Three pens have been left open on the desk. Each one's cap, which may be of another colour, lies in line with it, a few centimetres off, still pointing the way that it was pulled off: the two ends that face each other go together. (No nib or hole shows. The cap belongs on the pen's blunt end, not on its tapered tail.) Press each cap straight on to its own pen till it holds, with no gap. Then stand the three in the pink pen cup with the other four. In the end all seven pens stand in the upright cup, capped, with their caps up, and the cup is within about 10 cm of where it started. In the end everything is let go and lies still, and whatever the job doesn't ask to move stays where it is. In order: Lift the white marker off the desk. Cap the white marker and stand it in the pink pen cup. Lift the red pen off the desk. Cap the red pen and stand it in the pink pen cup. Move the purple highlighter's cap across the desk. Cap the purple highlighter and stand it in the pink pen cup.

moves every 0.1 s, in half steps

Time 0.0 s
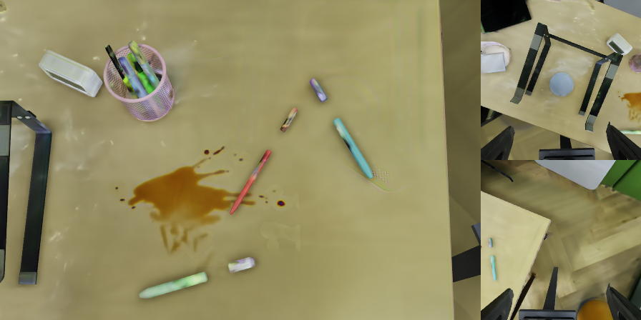C574 R583642350485590540594500535092 L377639280488589544595498531092

R488498488504494500493 L517502497504506502492
R474498476508488502493 L532502493507512504492
R441514462512472503489 L566526501512528503487
R414526453513460504492 L592544507514542503491
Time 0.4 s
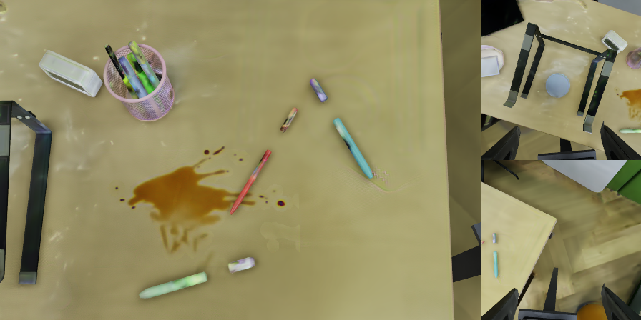C574 R577645346481590540590499544080 L383643280490587548597498523078

R394542444511452505489 L612566508514554498487
R389550441510448507492 L620576510513560495491
R390554439509446509489 L623578507514564494487
R389554435508446511493 L625576504517568493491
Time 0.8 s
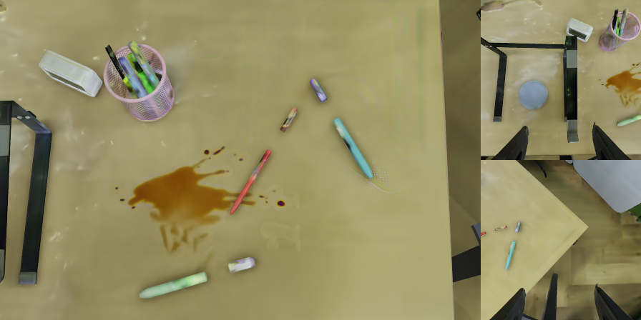C574 R558655337467587537572498569066 L401657282507583555600497492061

R389552432507446512489 L626574497518570491488
R388552429506446514492 L627574491519570489492
R389562427503448513489 L628574485519572489492
R388572425499448511493 L627574478519572489495
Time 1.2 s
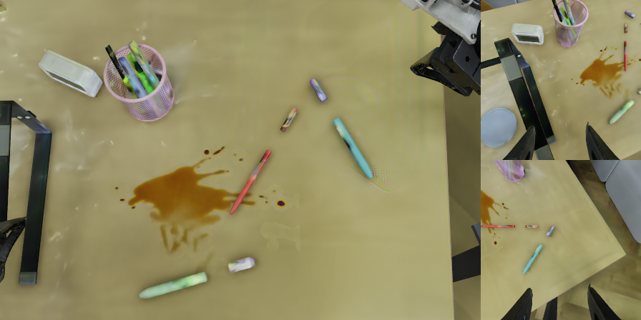C574 R539666326451583528548498588052 L420672282530577556590496457048

R391572418499450511493 L625574468520572487500
R393570414499450511500 L622574460520572487500
R401566407498452513500 L619582447515572487500
R404564406498454513500 L618590437510572489500
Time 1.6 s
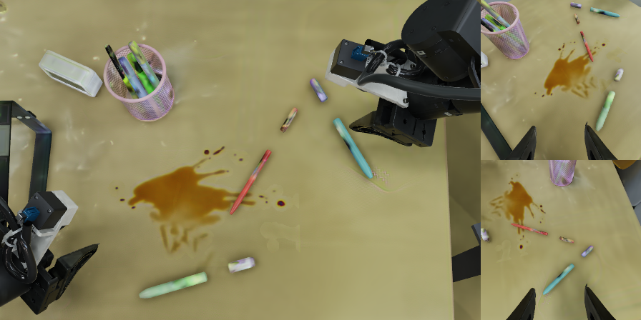C574 R520679312440578515522499598047 L439686277553569549568499427046

R412566399498454513500 L612590430508572488500
R416566394497456512500 L609588427505570489500
R421566388496456509500 L593576434504560491500
R424566387496458507500 L578566440502550492500
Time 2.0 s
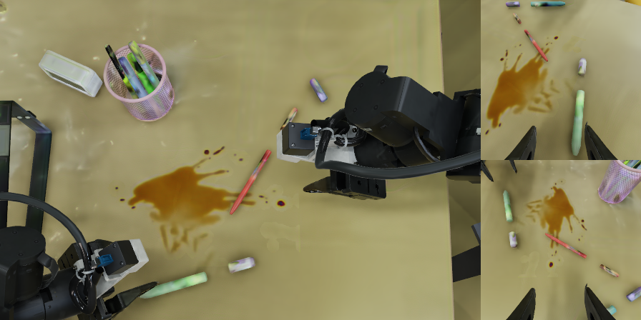C574 R505690295432573499497499600047 L455701269570564531540501408046

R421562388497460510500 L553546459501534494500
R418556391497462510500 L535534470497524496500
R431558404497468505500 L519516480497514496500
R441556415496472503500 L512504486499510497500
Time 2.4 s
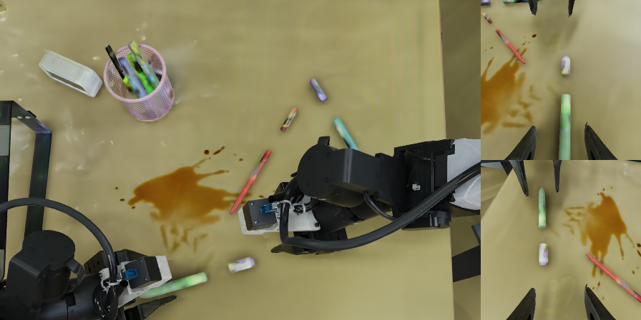C574 R494703278432572485478499598047 L460706266573564524531500405046

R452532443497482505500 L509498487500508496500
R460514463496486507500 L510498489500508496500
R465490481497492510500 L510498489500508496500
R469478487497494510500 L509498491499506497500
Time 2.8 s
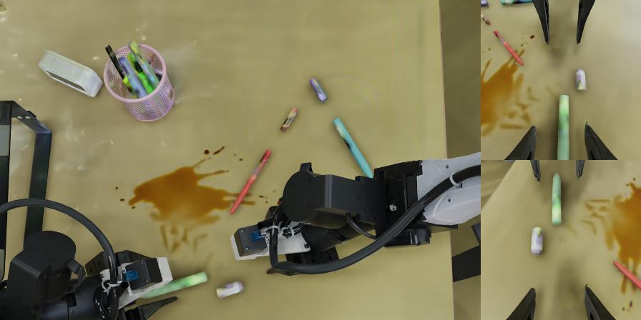C574 R492711274435574481473501596047 L461706265574564523530500405046

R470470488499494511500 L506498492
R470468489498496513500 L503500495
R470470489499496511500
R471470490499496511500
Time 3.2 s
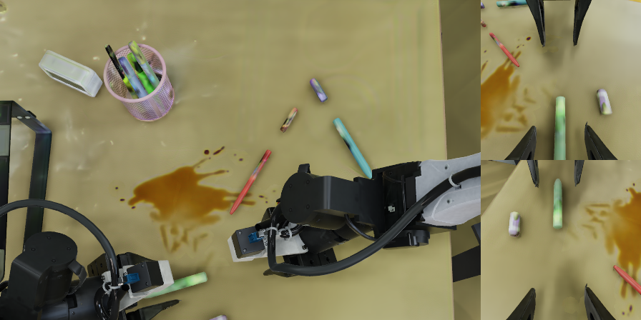C574 R491709273433572481472500596047 L461706264575563521528499404046

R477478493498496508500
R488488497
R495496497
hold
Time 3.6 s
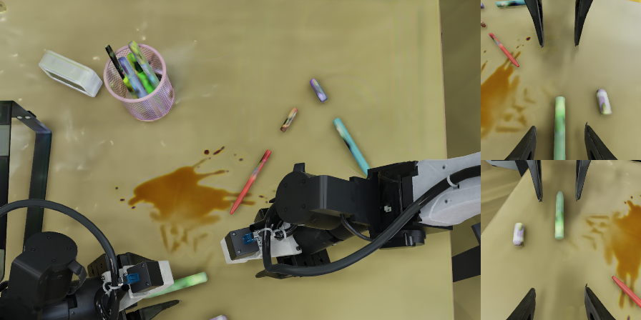C574 R489707272432570479471500596047 L461706264575563521528499404046

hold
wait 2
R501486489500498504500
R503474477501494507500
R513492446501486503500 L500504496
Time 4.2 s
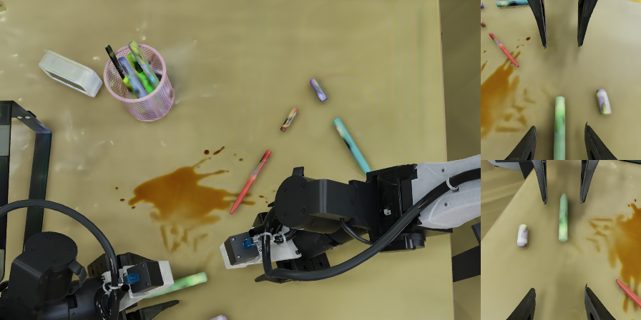C574 R488707270432570477468500595047 L461706264575563521528499404046

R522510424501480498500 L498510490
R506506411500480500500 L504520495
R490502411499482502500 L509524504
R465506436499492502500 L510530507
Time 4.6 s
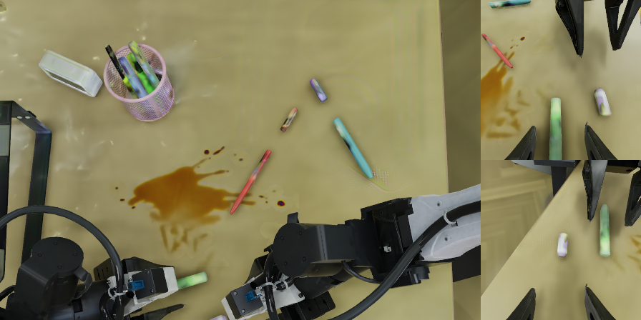C574 R488707254435569468456499590047 L463709263576562520526501403046

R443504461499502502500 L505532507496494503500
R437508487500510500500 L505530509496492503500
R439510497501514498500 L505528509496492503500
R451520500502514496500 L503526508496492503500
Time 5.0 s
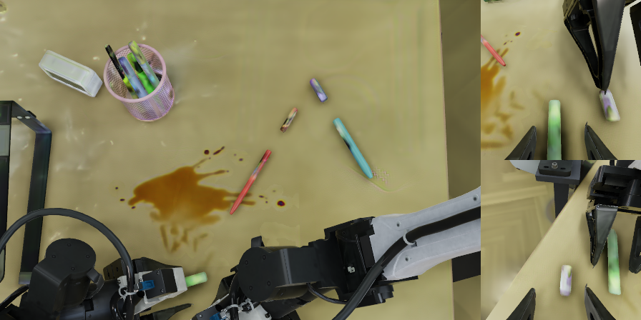C574 R477707250433567468456498590047 L464713263576562520525501403046

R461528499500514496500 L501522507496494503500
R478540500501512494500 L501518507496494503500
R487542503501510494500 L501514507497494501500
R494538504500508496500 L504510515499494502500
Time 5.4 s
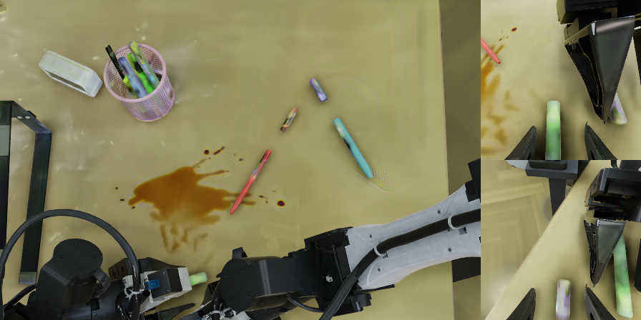C574 R473713249434568470458499591047 L465716264576562520525500403046

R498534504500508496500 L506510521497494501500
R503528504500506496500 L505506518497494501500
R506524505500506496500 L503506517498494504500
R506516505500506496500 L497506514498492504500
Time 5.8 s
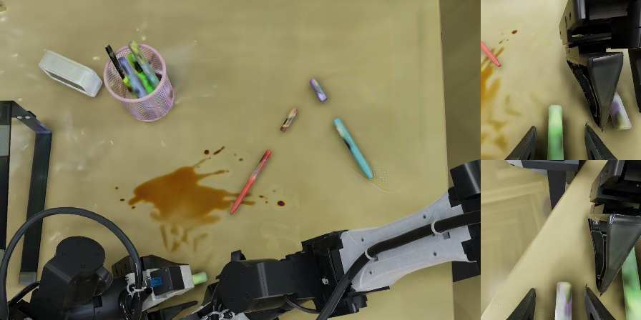C574 R473716249434569470458499591047 L466716264576561520524501403046

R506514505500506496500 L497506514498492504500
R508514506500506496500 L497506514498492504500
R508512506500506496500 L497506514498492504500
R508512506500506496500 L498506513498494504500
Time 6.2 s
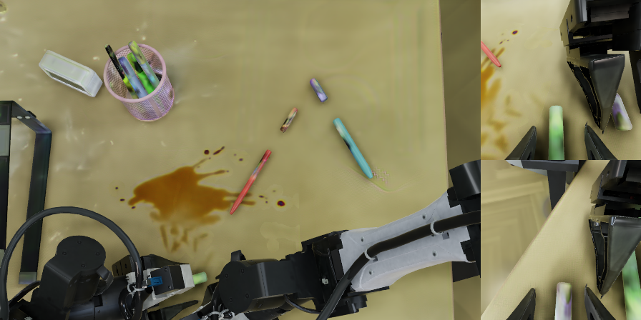C574 R473716249434569470458499591047 L466716265576561520525501403046

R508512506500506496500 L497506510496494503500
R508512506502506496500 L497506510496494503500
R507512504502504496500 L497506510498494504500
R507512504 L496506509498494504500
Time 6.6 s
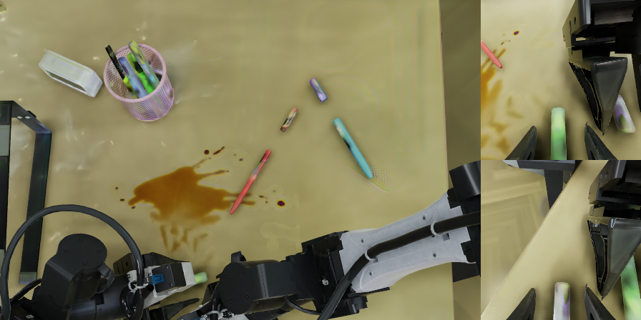C574 R472716249433569472460499592047 L467716265576561520525500403046

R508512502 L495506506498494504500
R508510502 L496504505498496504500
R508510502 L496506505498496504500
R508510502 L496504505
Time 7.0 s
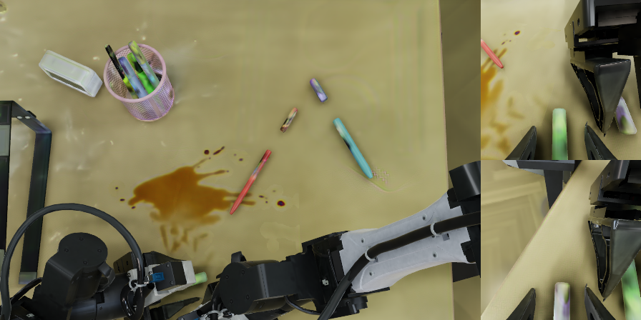C574 R472716249433569472461500592047 L467716266576562520525500403046

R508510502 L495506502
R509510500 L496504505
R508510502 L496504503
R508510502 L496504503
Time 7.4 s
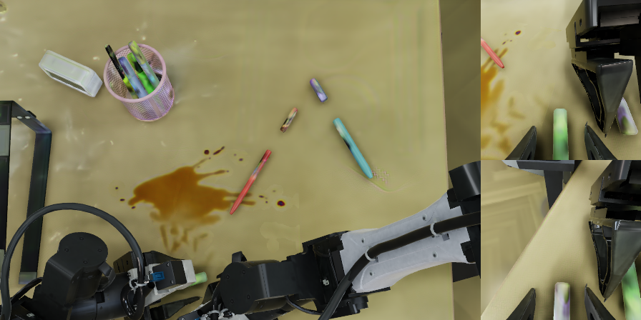C574 R472716249433568472461500592047 L467716266576562520526500403046

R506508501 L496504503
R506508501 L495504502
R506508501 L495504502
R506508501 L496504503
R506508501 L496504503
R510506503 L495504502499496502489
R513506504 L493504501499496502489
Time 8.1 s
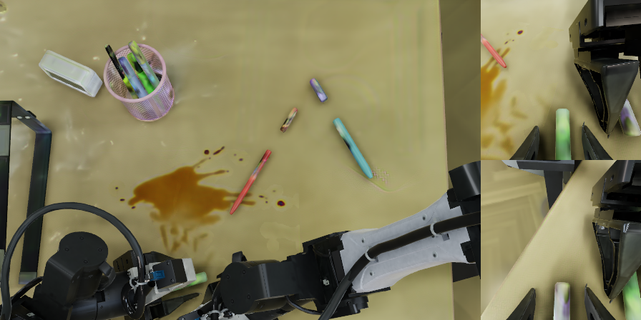C574 R472716249433568472461500592047 L467716267575562521527501404038

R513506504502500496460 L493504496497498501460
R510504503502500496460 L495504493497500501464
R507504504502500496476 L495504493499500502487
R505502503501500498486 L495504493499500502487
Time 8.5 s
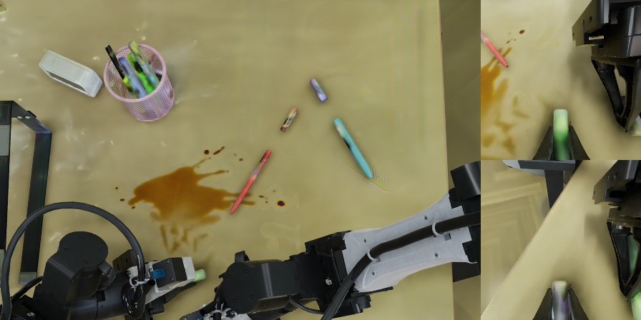C574 R473716249433568471460500592014 L467716267575562522528500404013

R505502504501500498486 L495504493497500501487
R505502503502500496486 L495504493
R505502503 L495504493
R505502504 L495504493
R505502503 L491484496503500499490
R505502503 L488462497505498498490
R508472506500500500490 L488428505495496491490
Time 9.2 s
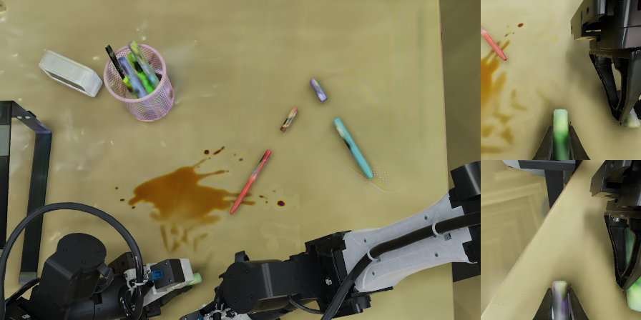C574 R473716249433569471460500592014 L464716265572566520529497404013

R513444511500502504490 L492400516487496485490
R530418535506504510490 L506388529463496471490
R538396554512506517490 L519386529444496459490
R540376578524508528490 L527394522428498451490
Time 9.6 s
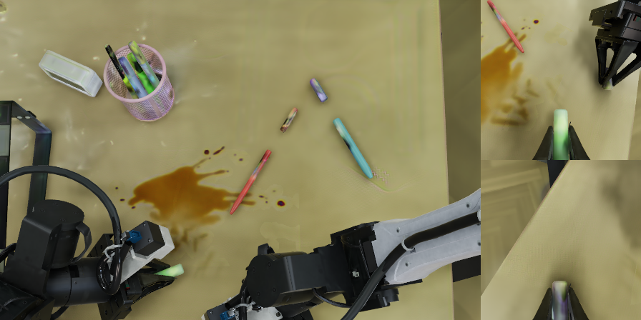C574 R485714253438574475461498592014 L460706267572569508538469413013

R532364598532512538490 L535398515421500443490
R535376611541514538490 L552408517432506444490
R540394618547516532490 L566420515442512445490
R511414597540514524490 L564436511466514456490
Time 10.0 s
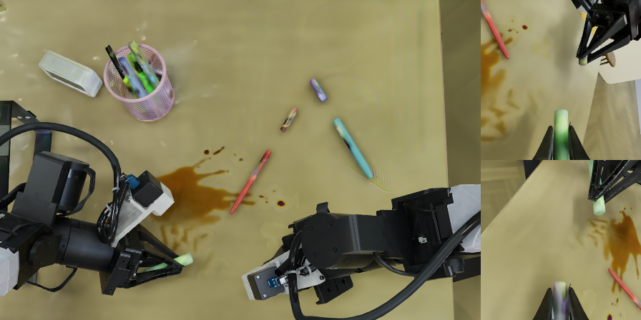C574 R495702269430571493468477592014 L466699270582554484532432434013

R477424574532510520490 L553448506483514467490
R457442541521504517490 L538452499495512473490
R447446521512502517490 L527460500500508478490
R446444511506500519490 L517464502503506481490
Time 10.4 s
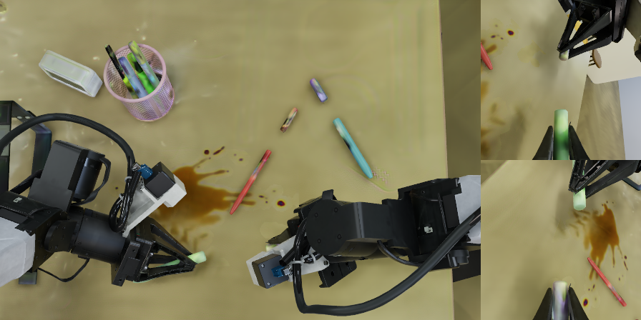C574 R496703275430572501469468590014 L469697270585549478527426438013

R449438508504500520490 L516464503503506481490
R452432508503502521490 L516464503504506482490
R453430506500502522490 L514466503504506482490
R454432507500502522490 L513470502505504485490
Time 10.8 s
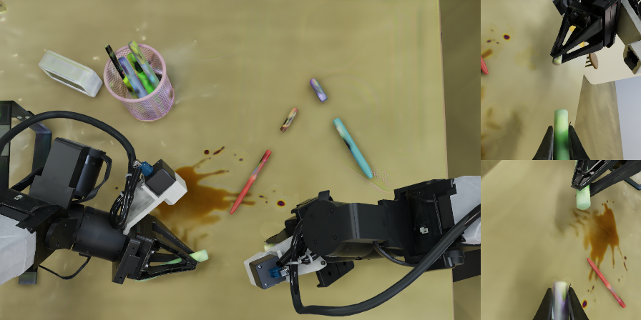C574 R495703275430572502469467589014 L470695271586546477524425439013

R455432505500502522490 L508476502506504487490
R462440506499502520490 L504484500504502491490
R475458506500502513490 L502488501504502495490
R487472505500500509490 L502492501
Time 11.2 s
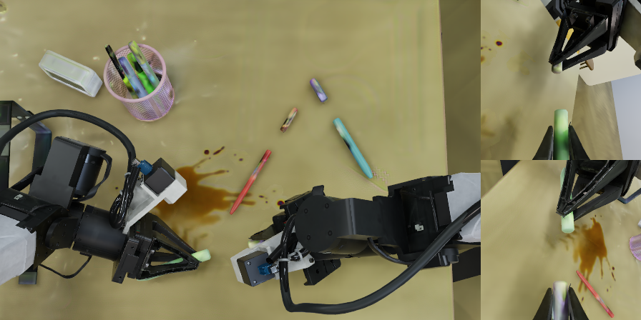C574 R490697276426567503472465589014 L471693271588542476520424438013

R495482502 L501494503
R496484500
R498490499
R499496497
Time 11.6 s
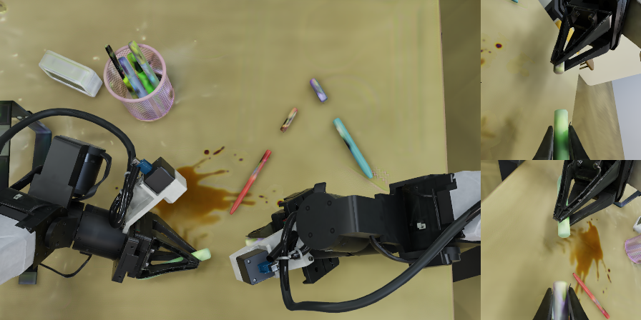C574 R489696276424565503472464589014 L471693271588542477519425437013

hold
hold
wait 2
R500498500 L512502503
R499494502 L525502508
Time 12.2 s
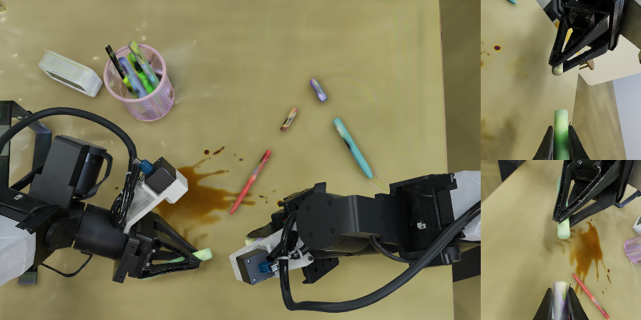C574 R489695276424565503473464589014 L472692271588542476518425436013

R501492503 L537504511
R500490504 L540508513494496504490
R500496504 L529512510488494505490
R501498503 L519518507485494508490
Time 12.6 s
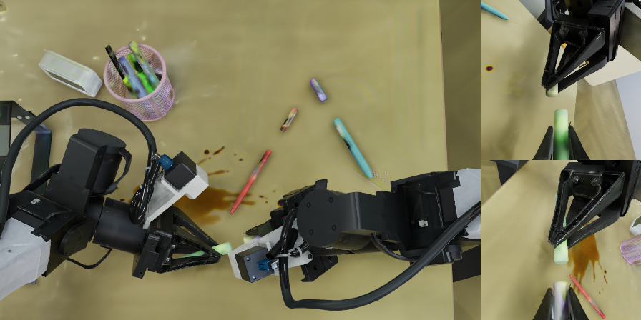C574 R489693277423564503473463589014 L479690272588540477515428432013

L508524506485494508490
R502504501 L504524506488494507490
L500524504490494506490
L498524504490496506490
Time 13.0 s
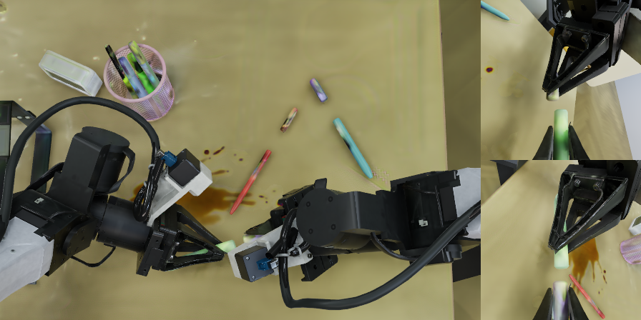C574 R489693277424564504473463589014 L480690273589541477516428433013

L497526501490496506490
L497524501490496506490
L497520501491496505490
L497514501494498504490
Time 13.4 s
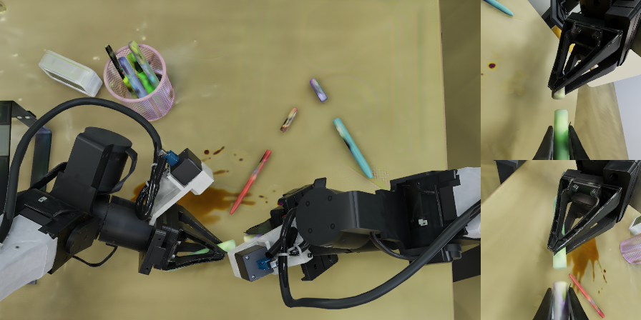C574 R489693277424565503473464589014 L480692273588542477518426436013

L498510499
L498506499
hold
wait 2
R500504500
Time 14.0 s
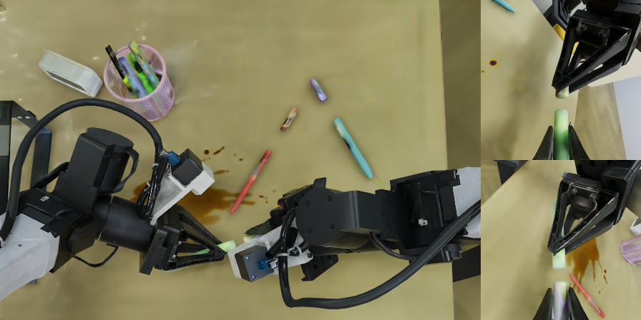C574 R489693277424565503473464589014 L480693273588542477519425437013

R501504498
R501504498
R501504498
R501504498
R501504498
R501504498
R501504498
R501504498
R501504498
R500504500
R502504501
R502504501
R500504500
R502504501
R501504503
hold
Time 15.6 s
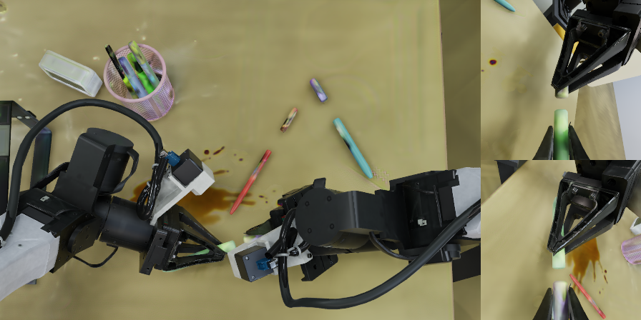C574 R489694277424565503473464589014 L480693273588542477519425437013

hold
hold
hold
R501504498
R502504496
R502504496
hold
hold
R503504499
hold
R503504499
R503504499
R503504499
R503504499
R503504499
R503504499
R503504499
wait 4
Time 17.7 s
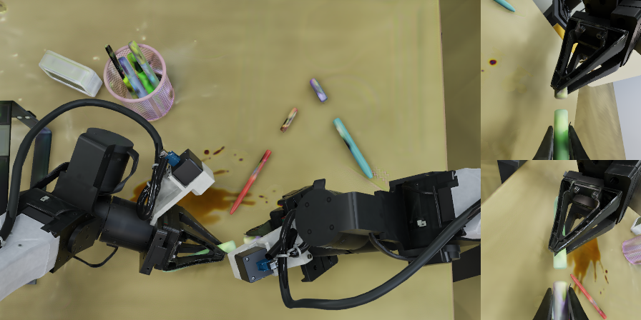C574 R489694277424565503473464589014 L480693273588542477519425437013

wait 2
L504500500
L510500503
L508500502
L508498502
L506498501
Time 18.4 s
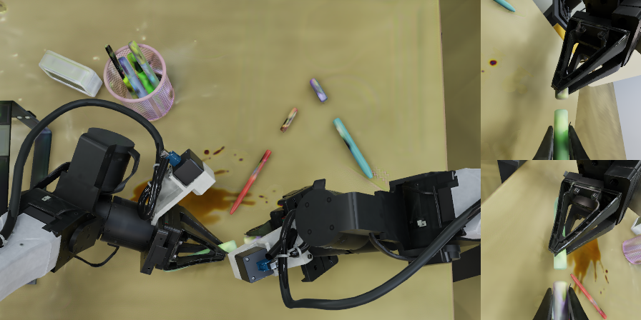C574 R489694277424565503472464589014 L480693273588542477519425436013

L506498501
L506498501
L506498501
L504498502
L503498504
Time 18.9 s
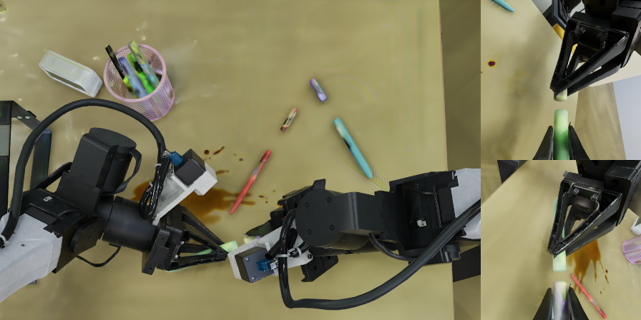C574 R489694277424565503473464589014 L480693273588542477519425437013

hold
hold
hold
hold
L505500503
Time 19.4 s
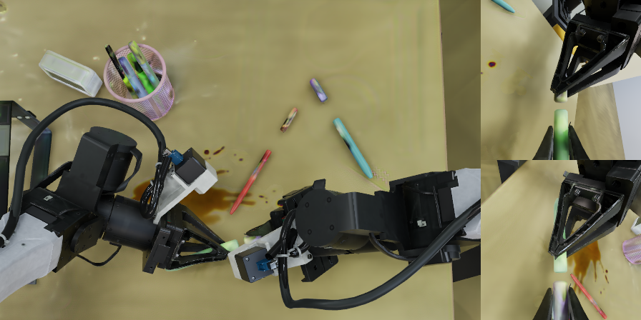C574 R489694277424565503473464589014 L481693273588542477519425437013

L510500503
R498500499 L513500504
R498500499 L513500504
R485486490497498505490 L514496507503500499490
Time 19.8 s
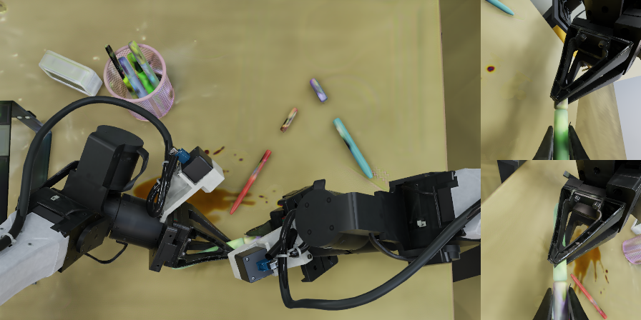C574 R489694277424565503473464589014 L483693274588542477519425436013

R473472482495494511490 L516492508505500498490
R460450469491488518490 L522482511509502495490
R448426457488484525490 L528472511513506491490
R439404443486478533490 L536460513518508486490
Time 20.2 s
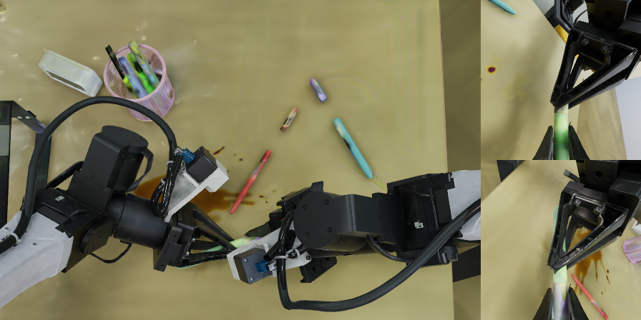C574 R489695277424565503473464589014 L484694274587543477520426436013

R429382432483474539490 L542448514521510484490
R427372426482470542490 L545444513522512482490
R425364421481470544490 L542442514520512483490
R426364424481470544490 L541442516520510481490
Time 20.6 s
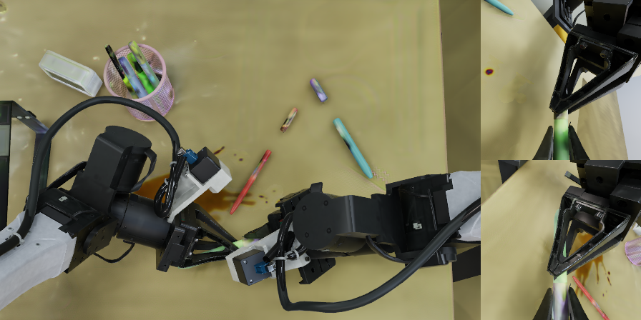C574 R488695276424565503472464589014 L484694274587543477519426436013

R428364425482470542490 L541440516522510482490
R448406452488482530490 L525460512514506489490
R468448480493492514490 L508478511507502495490
R486472493497498505490 L499484506502500496490
R501494507501504498490 L490492502498498499490
R499492506 L492492503
R500492504 L493492501
R498492504 L496492500
R498492504 L496492500
R498492504 L493490501
R498492504 L493492501
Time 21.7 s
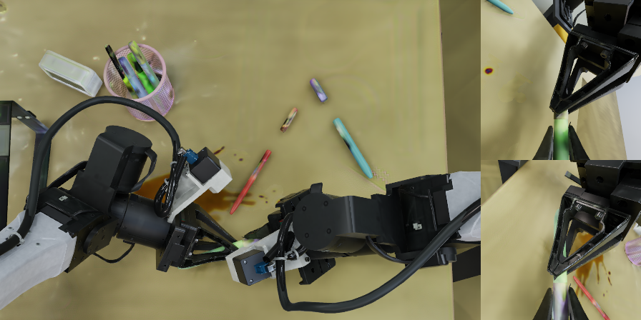C574 R488695276424565502472464589014 L484694274587543476520426436013

R498492504 L496492500
R498492504 L496492500
R498492504 L496492500
R498492504 L496492500
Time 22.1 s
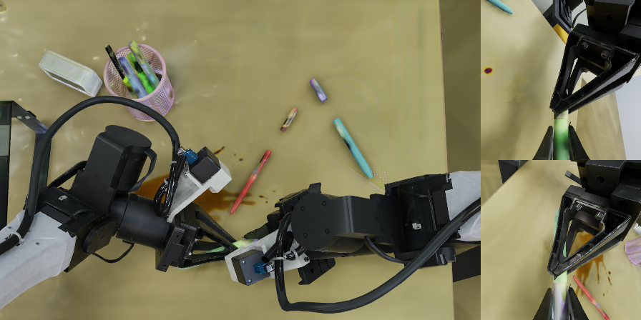C574 R488695276424565502472465589014 L484694274587543476519425437013

R498494504 L497492501
R501494503 L497494501
R502496501
hold
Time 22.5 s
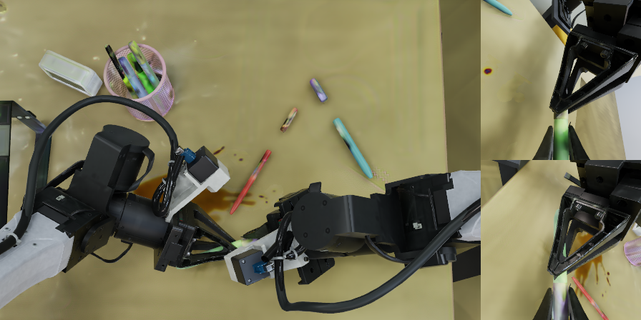C574 R488694276424565502473464589014 L484693274587543476519425437013

hold
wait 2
L500502500500500500520
L500502500500500500520
L501502498500500500515
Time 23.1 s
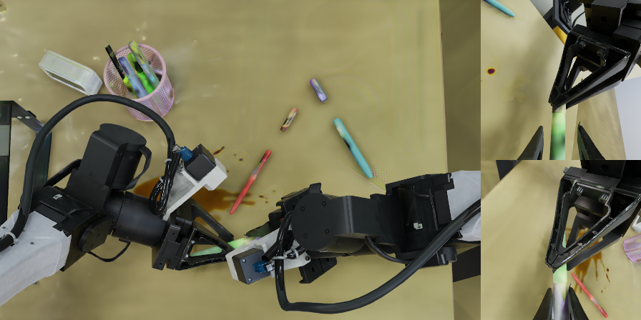C574 R489695277425566504473464589014 L483693275588542477520425437032

R495494496 L504502495
R495496496 L504502495
R495496496 L503502495
R498498495 L502502496
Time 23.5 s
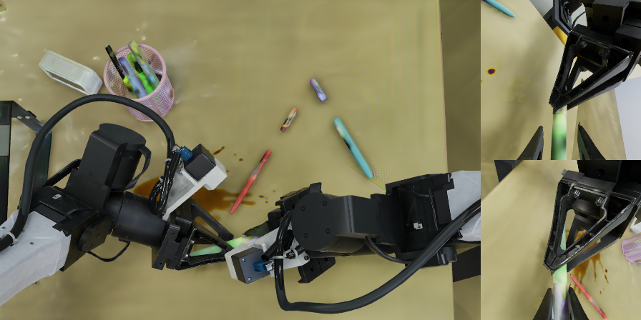C574 R488695277425565505474463589014 L483693275588542477520425437032

R500500496
R500500496 L496476513505496498500
L489448528510492494500
L468416524510486494500
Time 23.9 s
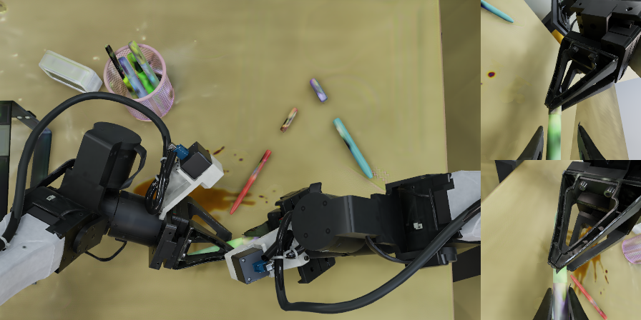C574 R488694276424565504474464589014 L482689275588542479520426435032

L448396519506482496500
R504478511496504505490 L442380500506482496500
R506454523492510507490 L444372488508482497500
R514434549474524507490 L444372477508484497500
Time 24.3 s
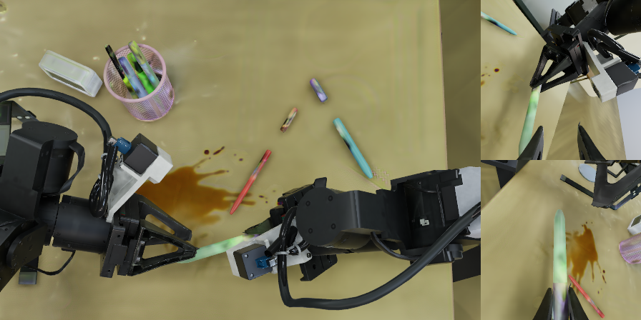C574 R489691278423564504476466591014 L472671272590542488526426438032

R518428573460538505490 L443374474510482498500
R516430581443550503490 L453390492515478510500
R509426573434554508490 L461404507519476520500
R501424565426558510490 L495496547519476538500
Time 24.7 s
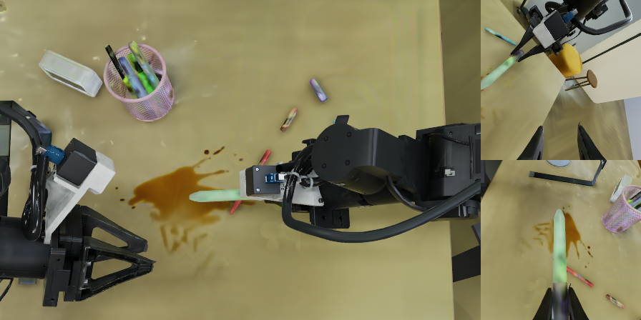C574 R495684291427568507501491600014 L465652268589545500534432435032

R500426563422558509490 L521584579517478551500
R495444560420560505490 L538634590518474558507
R491458558419562502490 L537650587521468562507
R491458556418562504490 L532644580527460558506
